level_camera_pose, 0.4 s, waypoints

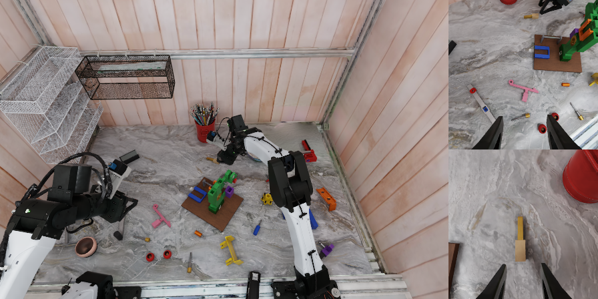R -17 808 619, -50 82 26, 45 -1 89, 36. L -284 625 325, 37 76 53, 86 -7 -50, 46. Camera 858, 0 77 63, 100 1 0
R496702405450582526545499589036 L429656331537576553586493450046

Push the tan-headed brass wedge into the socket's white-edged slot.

R494705406449582526544499590036 L426655335530574560590500456046
